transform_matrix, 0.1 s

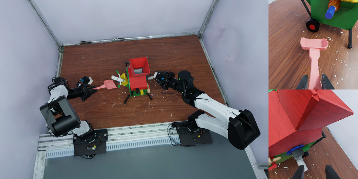R 269 -112 184, 70 66 -27, 68 -50 54, 29. L 254 266 113, 40 -77 -50, -89 -45 -1, 18. Camera -199 45 936, 46 -2 -89, -9 -100 -2
right matrix: -0.223 0.681 0.698 0.269 0.561 -0.496 0.663 -0.112 0.798 0.539 -0.271 0.184; gripper: 0.029
left matrix: 0.224 -0.891 0.395 0.254 -0.452 -0.454 -0.768 0.266 0.863 -0.006 -0.505 0.113; gripper: 0.018

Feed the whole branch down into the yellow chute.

right matrix: -0.221 0.682 0.698 0.269 0.560 -0.497 0.663 -0.112 0.798 0.537 -0.272 0.184
left matrix: 0.313 -0.789 0.529 0.292 -0.393 -0.615 -0.684 0.267 0.865 0.006 -0.502 0.124; gripper: 0.000
